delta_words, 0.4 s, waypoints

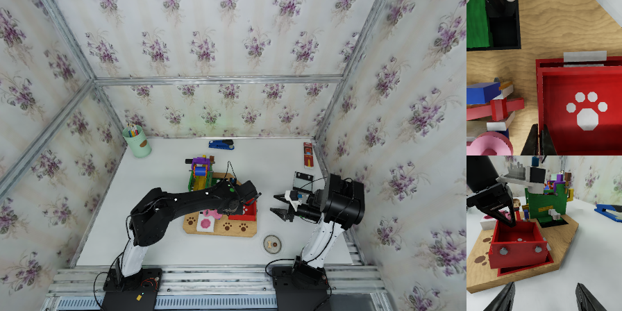R 182 810 405, -93 13 35, 36 1 93, 61. L -13 821 387, -2 95 32, 100 5 -7, 4. Camera 887, 0 77 64, 100 0 0

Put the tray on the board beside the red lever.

R up 2 tipaway 1 close 1 L right 3 down 5 near 1 tipnear 1 cw 1 close 4
